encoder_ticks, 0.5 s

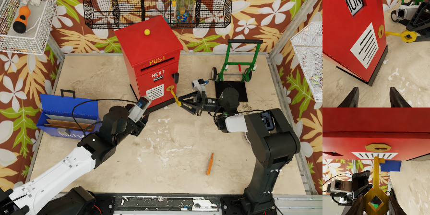R joints 13 117 50 70 -70 91, 377 -55 152, 13 99 1, 2 0 -100, 34. L joints -35 70 41 -1 -5 12, 321 94 180, 75 -43 -50, -59 -77 -22, 45. Camera -5 10 855, 45 2 -89, 1 -100 -2
2194,3374,2612,2839,1257,3080,34,1650,2843,2514,2039,1993,2188,45

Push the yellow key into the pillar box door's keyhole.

2195,3383,2624,2836,1269,3086,26,1650,2843,2514,2039,1993,2188,45
